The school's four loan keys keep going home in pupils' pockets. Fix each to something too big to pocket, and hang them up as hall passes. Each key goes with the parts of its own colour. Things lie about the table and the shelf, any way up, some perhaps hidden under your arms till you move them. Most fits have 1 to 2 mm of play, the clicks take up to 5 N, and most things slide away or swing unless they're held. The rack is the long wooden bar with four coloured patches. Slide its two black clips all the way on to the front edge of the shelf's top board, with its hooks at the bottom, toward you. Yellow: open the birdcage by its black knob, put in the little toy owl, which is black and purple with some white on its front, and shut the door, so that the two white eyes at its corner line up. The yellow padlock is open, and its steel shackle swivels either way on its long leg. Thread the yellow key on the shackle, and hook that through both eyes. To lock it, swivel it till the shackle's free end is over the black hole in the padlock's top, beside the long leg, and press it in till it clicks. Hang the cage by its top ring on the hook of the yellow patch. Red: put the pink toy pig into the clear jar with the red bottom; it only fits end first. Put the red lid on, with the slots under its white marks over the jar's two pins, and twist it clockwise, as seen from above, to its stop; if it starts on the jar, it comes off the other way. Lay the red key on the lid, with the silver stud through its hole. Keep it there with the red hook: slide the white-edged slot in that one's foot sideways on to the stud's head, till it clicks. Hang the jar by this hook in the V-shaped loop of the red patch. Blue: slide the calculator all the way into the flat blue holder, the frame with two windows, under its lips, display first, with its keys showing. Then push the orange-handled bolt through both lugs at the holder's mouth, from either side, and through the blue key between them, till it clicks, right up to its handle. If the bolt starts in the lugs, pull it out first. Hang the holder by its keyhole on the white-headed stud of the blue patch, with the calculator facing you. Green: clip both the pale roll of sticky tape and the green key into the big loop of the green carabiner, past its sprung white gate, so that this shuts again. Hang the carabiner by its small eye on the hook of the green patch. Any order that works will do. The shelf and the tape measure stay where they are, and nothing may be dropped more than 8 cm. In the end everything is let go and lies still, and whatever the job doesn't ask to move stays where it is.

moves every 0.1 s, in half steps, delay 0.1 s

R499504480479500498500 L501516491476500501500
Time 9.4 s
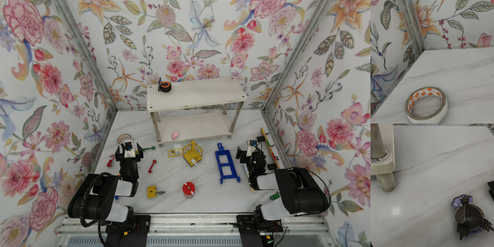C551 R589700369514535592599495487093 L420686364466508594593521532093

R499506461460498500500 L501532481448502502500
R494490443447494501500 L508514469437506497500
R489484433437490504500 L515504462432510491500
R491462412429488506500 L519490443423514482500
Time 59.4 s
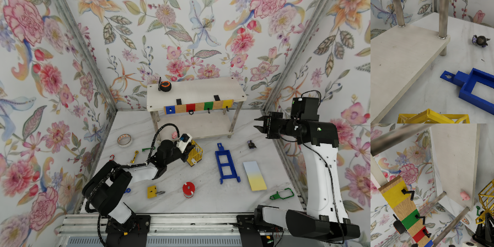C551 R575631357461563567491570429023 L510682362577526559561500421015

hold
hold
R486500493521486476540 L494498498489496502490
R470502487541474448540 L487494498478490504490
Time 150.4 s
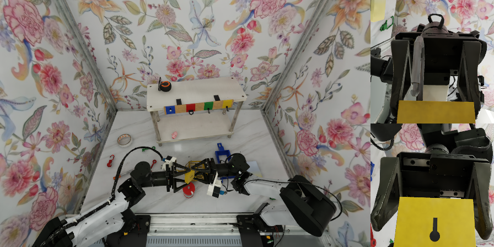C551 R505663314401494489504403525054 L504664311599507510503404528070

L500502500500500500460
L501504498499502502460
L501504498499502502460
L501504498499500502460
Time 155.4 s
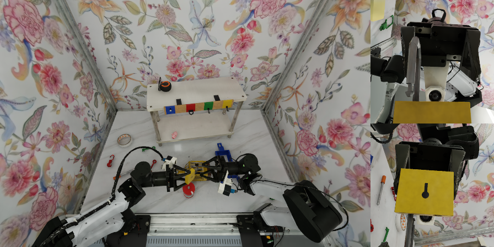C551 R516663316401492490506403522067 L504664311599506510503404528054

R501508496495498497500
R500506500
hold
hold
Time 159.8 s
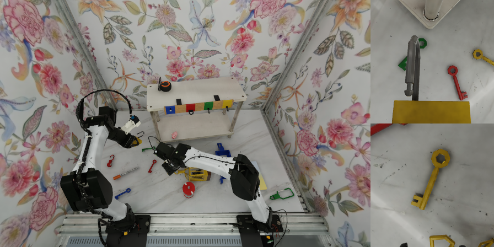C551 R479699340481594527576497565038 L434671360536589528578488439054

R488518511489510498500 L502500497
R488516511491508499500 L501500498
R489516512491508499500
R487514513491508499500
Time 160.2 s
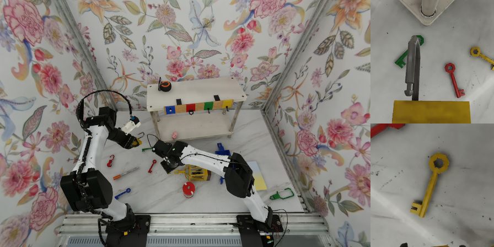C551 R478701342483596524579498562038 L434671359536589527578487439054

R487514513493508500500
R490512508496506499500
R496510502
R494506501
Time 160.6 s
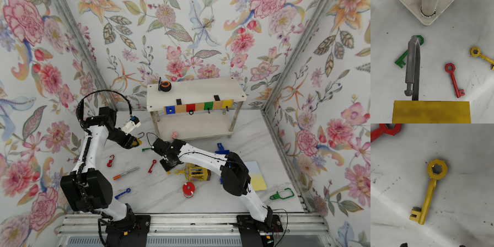C551 R477702344484596522580500560038 L434671359536589527578487439054

R493504503
R492504502
R492504502
R493504503
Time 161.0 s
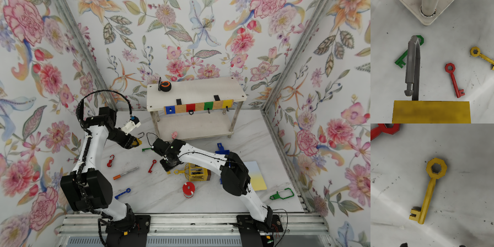C551 R477702344484596522581500559038 L434671359536589527578487439054

R497506501
hold
hold
hold
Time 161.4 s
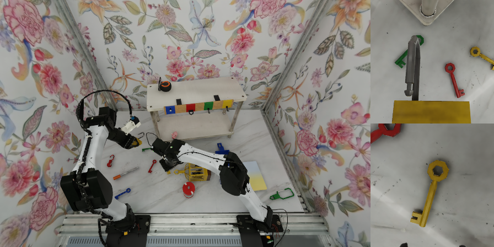C551 R477703344484596521581500559038 L434671359536589527578487439054

hold
R492512502498516499500
R484526506497532501500
R478542512499540502500
R482548512500540500500
R484538509503532499500
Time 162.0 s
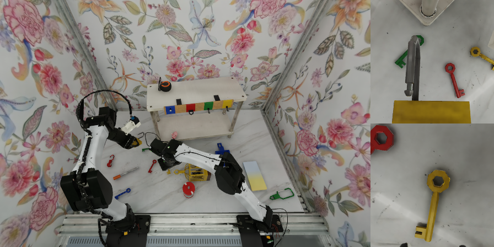C551 R474707346487597521588502547038 L434671359536589527578487439054

R486526510504522501500
R492518509506512499500
R495516511506506499500
R495516511507504500500
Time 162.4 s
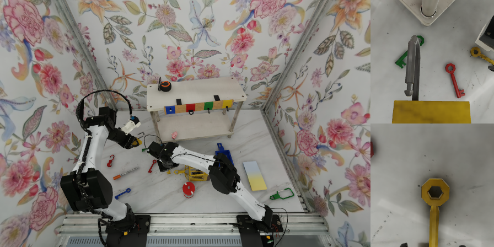C551 R473713347490597521593502537038 L434671359536589527578487439054

R496516509507502500500
R498516511507502500500
R501522510
R504526508
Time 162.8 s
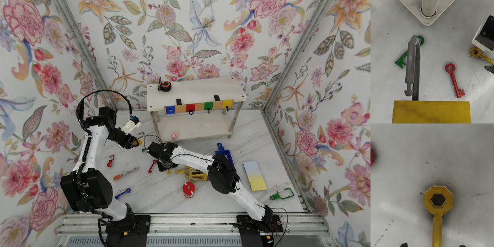C551 R472714348489597522593503537038 L434671359536589527578487439054

R506524506
R507520504503500495500
R507514504
R507512504
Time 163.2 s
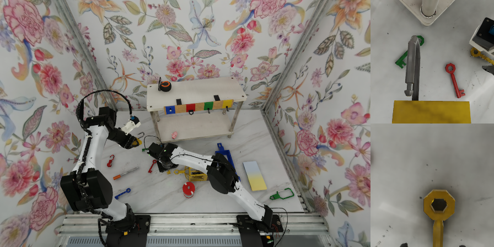C551 R472716348489597522593503537038 L434671359536589527578487439054

R506510506
R507510504
R505510503
R505508503
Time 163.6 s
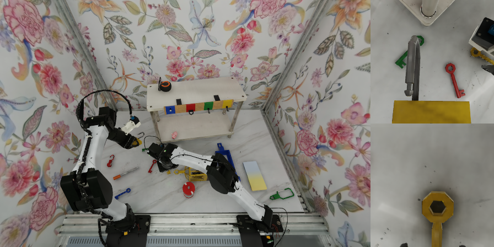C551 R472717348489597523593502536038 L434671359536589527578487439054

R503504502
hold
hold
hold
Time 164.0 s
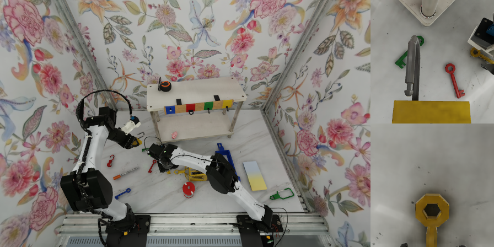C551 R473718348491597523593500536038 L434671359536589527578487439054

hold
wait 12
R498498499500500500462
R498498499500500500462
R498498499500500500483
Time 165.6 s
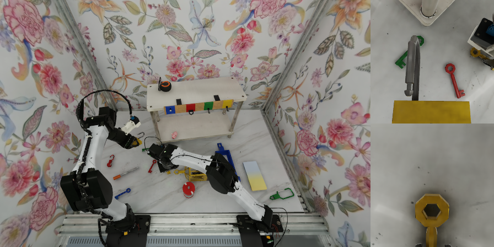C551 R473718348491597523593500536012 L434671359536589527578487439054

R500498500500500500493
R498498499500500500493
R498498499500500500493
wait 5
R497496501
hold
hold
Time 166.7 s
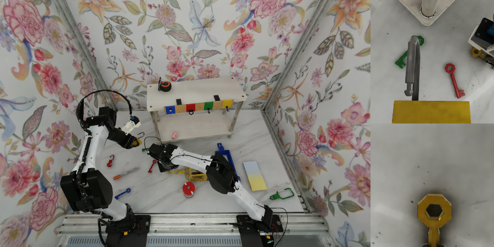C551 R473718348491597523593500536007 L434671359536589527578487439054

hold
hold
R496480495498500503493
R493458493494500506493
R481428489492502519493
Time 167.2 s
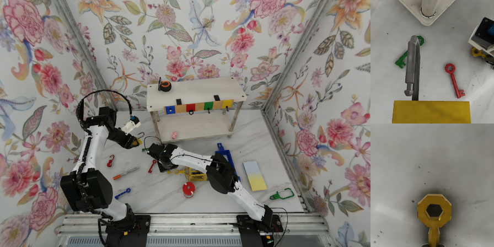C551 R473717348491597523593500536007 L434671359536589527578487439054

R470410487491502532493
R479396477486504546493
R483374472484506557493
R482344469481508572493 L506498502504504498490
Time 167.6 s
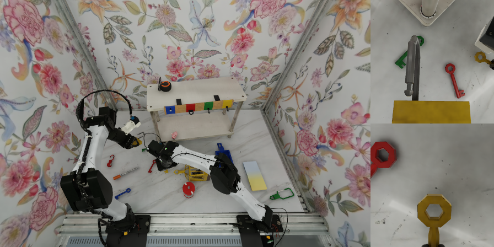C551 R470709345481596518593511536007 L434671359536589527578487439054

R475326476482512584493 L509494504506510494490
R474316478481512593493 L537494481510524492490
R473308475481512600493 L558492459515534488490
R472310474482510606493 L579492439516542487490
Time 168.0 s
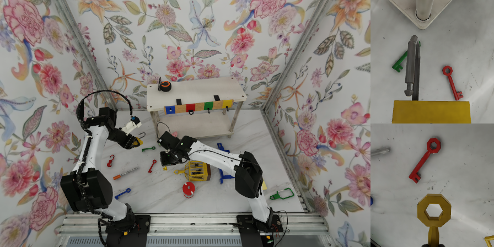C551 R472686341451586513586544527007 L436672358540588526575485435054

R474310473485508610493 L588482433520546484490
R485332468484506607493 L589480439523548484490
R493348467486504604493 L586486439523548484490
R499372466487504595493 L582490442520546484490
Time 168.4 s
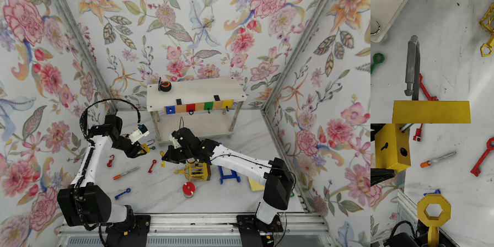C551 R473668336421560511561578514007 L448671347551583522559486420054

R501382469491502590493 L578488444520544484490
R502392472494502582493 L572488449517538485490
R505400474495502576493 L567488453516536487490
R507412471498500568493 L564490454513534487490
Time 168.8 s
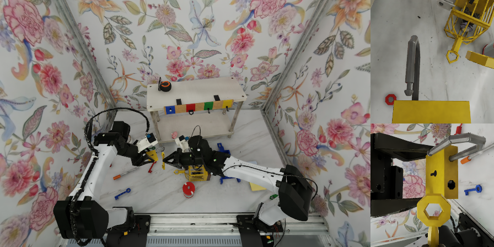C551 R475662331407534512535594502007 L460671338560578516540489409054

R509424468500500562493 L561492454513532487490
R511450469502498552493 L558492452513532487490
R510474473505498544493 L558492452513532487490
R510468485508498534493 L542488470509524489490
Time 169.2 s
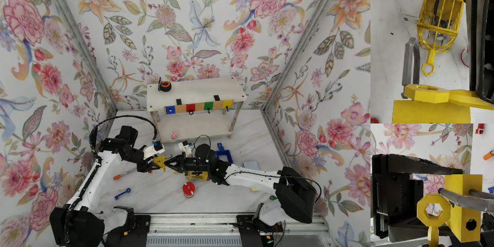C551 R476663327402517513517598495007 L469672330565575510524491403054

R506462492508498527493 L529486486508516491490
R502460494509498523493 L517488497506508492490
R502466494509498518493 L513488499504506493490
R502474494509498516493 L509490497504506493490
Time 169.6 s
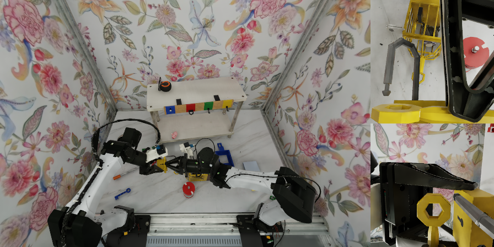C551 R477661327401510513509599494007 L472671328567574507518493402054

R502478494508498513493 L509492497503506495490
R502480494507498512493 L507492497503504495490
R501482496506498509493 L504494498
R501484496506498506493 L503496499
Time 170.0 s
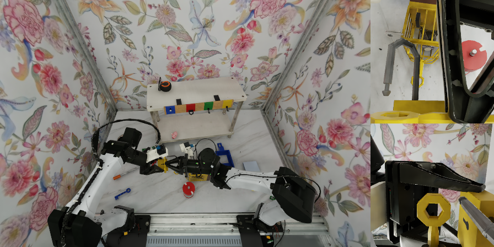C551 R477660326401506513506600496007 L473671328569572507516494401054

R499490497
R499494497
hold
hold
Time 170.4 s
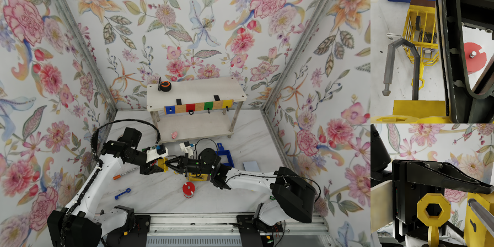C551 R477658326401503513503600498007 L473670328570571507515495401054

hold
hold
R501502506500498500493
R501506510
R501510517
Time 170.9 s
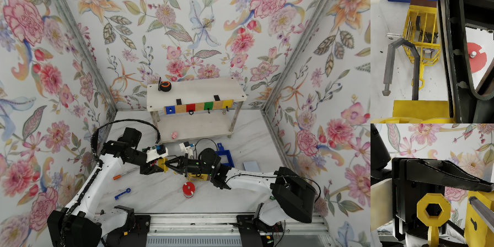C551 R477658326401503512503600498007 L473670328570571507515495401054

R500512522
R502512526
R503508524501502503493
R503506521
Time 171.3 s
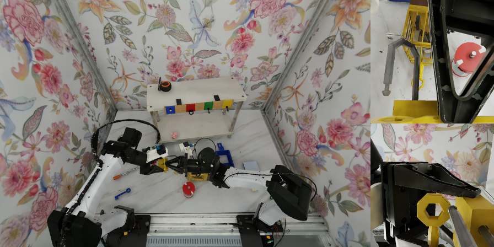C551 R477661327401505510504600497007 L473670328570571507515494401054

R506508513499502502493
R508510510
R508510506
R510508507
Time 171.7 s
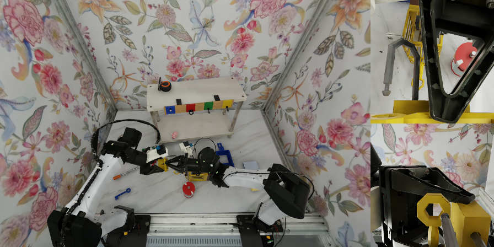C551 R477662328401504510504600497007 L473670328570571507515494401054

R512506511
R512504511
R509502511
R507500507
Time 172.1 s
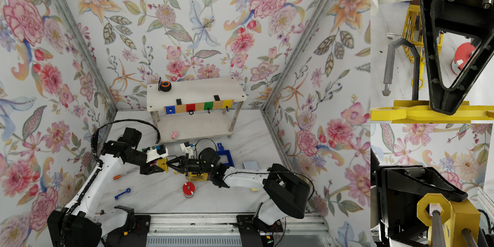C551 R478664328401504510504600497007 L473670328570571507515494401054

R506498506
R504498508
R504498508
R506498506
R504498505
hold
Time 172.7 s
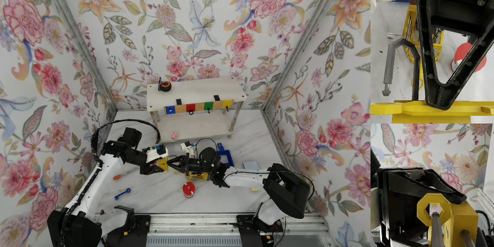C551 R479664329401504511504600497007 L473670328570571507515494401054

hold
hold
hold
R503496499502500504493
R504492498503500507493
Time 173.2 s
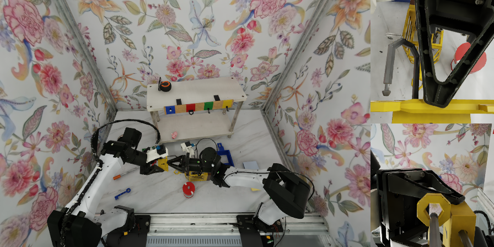C551 R479664329401504511504600496007 L473670328570571507515494401054

R506496499503500507493
R506498499
R506502502
R506506502501500503493
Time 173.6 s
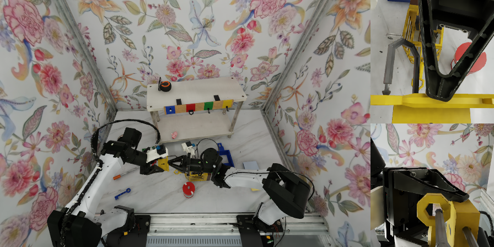C551 R480663329401501511501600497007 L473670328570571507515494401054

R503506502
R500506500
R497506501
R497506501
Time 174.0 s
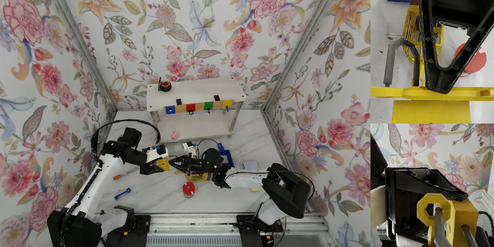C551 R481663329401500512500600498007 L473670328570571507515495401054

R497506501
R497506501
R497506501
R500506500
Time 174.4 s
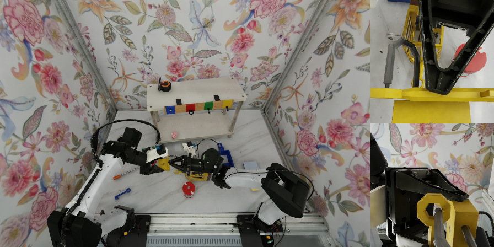C551 R480663329401499511499600498007 L473670328570571507515495401054

R500506500
R500504500
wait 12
R506502499
R513502499500498500493
R513502499
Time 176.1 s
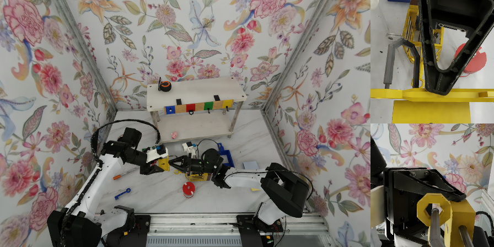C551 R480664329401500511500600497007 L473670328570571507515495401054

R513496502
R516490501
R514488500
R519488501
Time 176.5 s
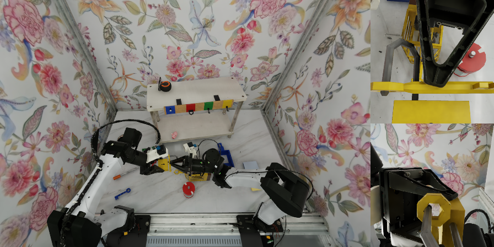C551 R482665330401501510501600497007 L473670327570572506515494401054

R522488503
R522486503
R516486501 L498500503
R507482497
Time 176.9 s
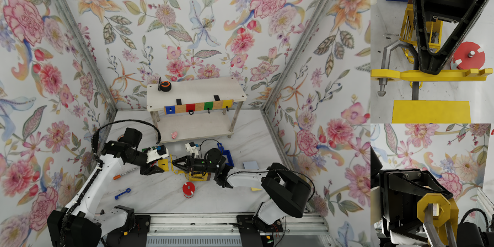C551 R484666331401502511501600496007 L473671327569572506515494401054

R505480496
R505480496
R505480496
R505482496
R504486498
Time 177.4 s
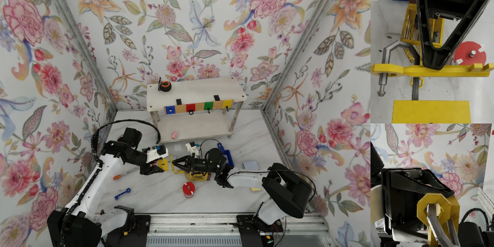C551 R485665330401501511501600497007 L473671327569572507515494401054

R503492499
R501494498
R500496500
R500496500
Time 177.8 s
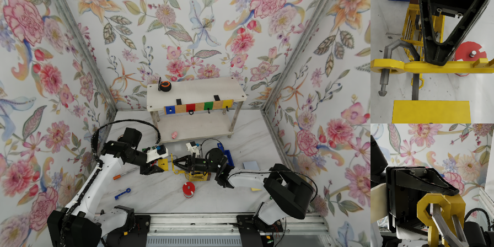C551 R485664330401500511500600497007 L473670327569572507515495401054

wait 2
R500494493500502500493
R502490487500504500493
R503490478502504501493
R502492475
R501502474501504503493
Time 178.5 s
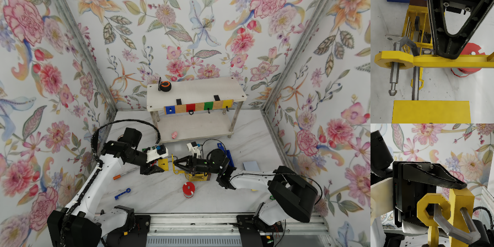C551 R486662328401499511499600498007 L473670327570571507515494401054

R501506474
R499510476
R499508476502502504493
R499514480
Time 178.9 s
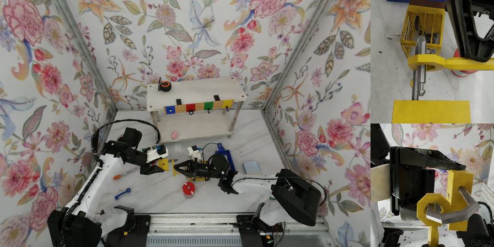C551 R486664323401499511499600498007 L473670327570571506515494401054

R499518483
R498524489
R496528495501500503493
R492534502
